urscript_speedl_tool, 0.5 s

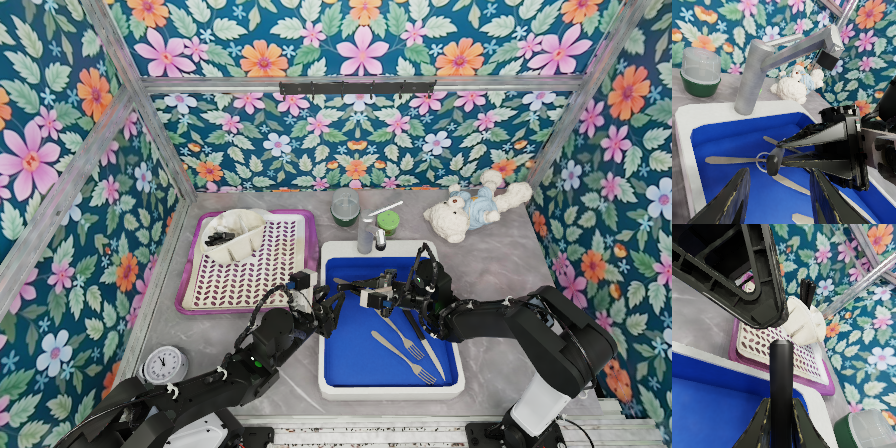R 42 751 411, -94 19 28, 10 -66 75, 16. L -10 717 377, 63 14 77, 75 -38 -55, 45. Camera 892, -1 78 63, 100 1 0

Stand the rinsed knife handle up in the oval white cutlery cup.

speedl(in_tool([0.000, 0.001, 0.001, -0.01, 0.01, 0.00]), a=5) # right
rq_move(255) # right
speedl(in_tool([0.001, -0.001, 0.037, 0.00, 0.00, 0.00]), a=5) # left
rq_move(131) # left
